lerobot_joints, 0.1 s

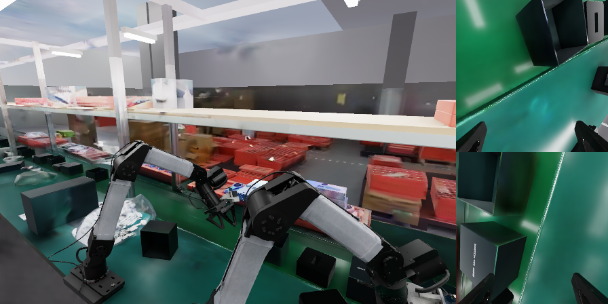R joints -56 109 73 -25 -20 31, 304 -570 79, 55 -18 -82, -83 -20 -51, 83. L joints -26 113 84 -39 31 -15, 370 -40 106, 8 -60 -80, -31 -78 55, 94. Camera -316 -467 593, 83 51 -24, 53 -85 0
{"right_j1.pos": -55.9, "right_j2.pos": 109.3, "right_j3.pos": 73.0, "right_j4.pos": -25.0, "right_j5.pos": -20.4, "right_j6.pos": 30.7, "right_grip.pos": 88, "left_j1.pos": -25.5, "left_j2.pos": 112.5, "left_j3.pos": 83.7, "left_j4.pos": -38.9, "left_j5.pos": 30.8, "left_j6.pos": -15.4, "left_grip.pos": 99}

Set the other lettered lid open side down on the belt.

{"right_j1.pos": -53.2, "right_j2.pos": 99.0, "right_j3.pos": 68.6, "right_j4.pos": -34.6, "right_j5.pos": -14.9, "right_j6.pos": 23.3, "right_grip.pos": 87, "left_j1.pos": -22.7, "left_j2.pos": 104.0, "left_j3.pos": 82.2, "left_j4.pos": -48.4, "left_j5.pos": 29.6, "left_j6.pos": -1.4, "left_grip.pos": 100}
